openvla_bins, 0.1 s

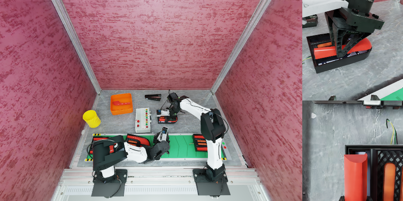R 114 149 942, -39 62 68, -8 -76 65, 19. L 91 220 827, 36 -47 81, 93 30 -24, 35. Camera 892, 1 -64 -77

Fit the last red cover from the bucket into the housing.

128 128 128 128 128 128 15 128 128 128 128 128 128 95
